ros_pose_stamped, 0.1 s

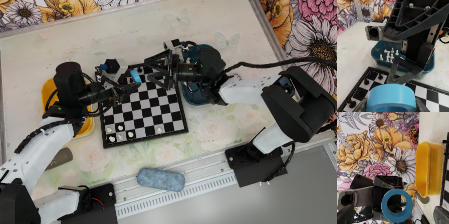R 319 -15 196, 35 94 -1, -1 0 -100, 92. L 306 40 190, 25 -92 -30, -96 -27 2, 47. Camera -3 14 792, 28 -8 -96, -27 -96 0
right_pose: {position: {x: 0.3187, y: -0.0152, z: 0.1957}, orientation: {x: -0.697, y: 0.128, z: -0.119, w: 0.695}}
right_gripper: {position: 0.0922}
left_pose: {position: {x: 0.3065, y: 0.0399, z: 0.1903}, orientation: {x: 0.645, y: -0.482, z: 0.466, w: 0.367}}
left_gripper: {position: 0.0468}

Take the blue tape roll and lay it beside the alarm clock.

right_pose: {position: {x: 0.3187, y: -0.0149, z: 0.1955}, orientation: {x: -0.697, y: 0.129, z: -0.120, w: 0.695}}
left_pose: {position: {x: 0.3055, y: 0.0400, z: 0.1927}, orientation: {x: 0.644, y: -0.483, z: 0.468, w: 0.366}}
left_gripper: {position: 0.0027}
